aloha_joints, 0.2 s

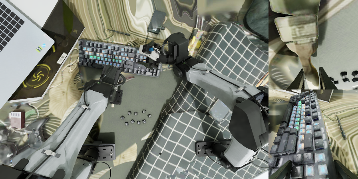R joints 26 143 89 14 -39 -33, 471 49 51, 25 83 -51, 97 -24 7, 74. L joints -19 114 61 -47 4 -9, 261 197 36, -19 -1 -98, -16 -99 4, 26. Camera 317 99 605, -3 -1 -100, -3 -100 1
[-0.331, 1.990, 1.065, -0.822, 0.069, -0.158, 0.28, 0.451, 2.497, 1.548, 0.239, -0.687, -0.585, 0.81]

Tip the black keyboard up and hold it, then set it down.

[-0.341, 1.992, 1.041, -0.825, 0.061, -0.178, 0.00, 0.427, 2.567, 1.628, 0.192, -0.767, -0.478, 0.68]
